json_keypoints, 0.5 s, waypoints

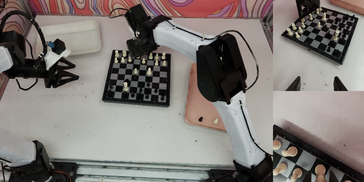R 470 34 58, 45 21 -87, 43 -90 0, 24. L 302 243 132, 35 -77 -54, -91 -42 1, 44. Camera -126 1 708, 53 4 -85, 5 -100 -1
{"right": {"points": [416.2, 8.8, 162.3, 460.4, 53.8, 57.9, 479.3, 14.1, 58.0]}, "left": {"points": [260.0, 335.2, 196.8, 272.3, 229.8, 132.2, 330.9, 256.6, 131.7]}}

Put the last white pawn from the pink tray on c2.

{"right": {"points": [391.0, -14.6, 241.4, 443.5, 34.8, 143.0, 461.1, -5.7, 142.0]}, "left": {"points": [259.9, 335.2, 196.8, 271.8, 229.6, 132.2, 331.3, 256.8, 131.7]}}
